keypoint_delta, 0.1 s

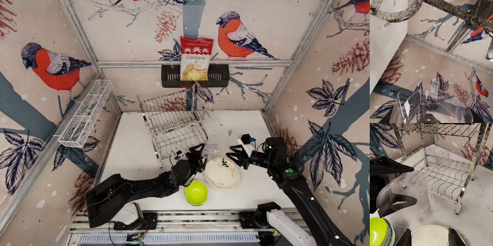R 208 635 352, -79 36 49, 56 11 82, 37. L 89 670 375, 62 7 78, -25 -93 28, 70. Camera 898, 0 77 64, 100 1 0

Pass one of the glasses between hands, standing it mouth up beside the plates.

R500500500497500496503500504 L501504499515538486494462510
